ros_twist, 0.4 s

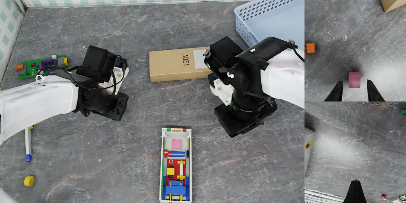R 262 -120 92, -3 -4 -100, 50 -87 2, 0. L 343 183 33, 32 -11 -94, -32 -95 0, 38. Camera -1 5 713, 47 11 -88, 6 -99 -9

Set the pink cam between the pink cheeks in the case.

right_twist: {linear: {x: 0.000, y: 0.000, z: 0.000}, angular: {x: 0.00, y: 0.00, z: 0.00}}
right_gripper: {position: 0.000}
left_twist: {linear: {x: 0.000, y: 0.001, z: -0.001}, angular: {x: 0.00, y: 0.01, z: 0.00}}
left_gripper: {position: 0.038}
